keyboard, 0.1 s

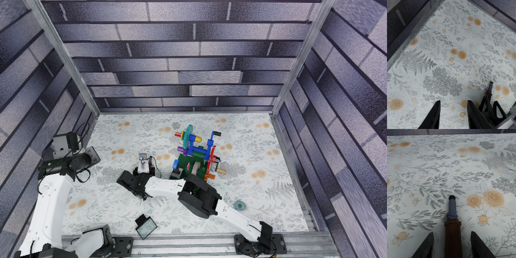R -230 863 450, -3 52 85, 100 2 3, 48. L -417 674 395, -15 78 60, 85 -21 48, 36. Camera 903, 0 78 63, 100 0 0

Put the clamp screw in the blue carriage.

R> d1 f3 w3
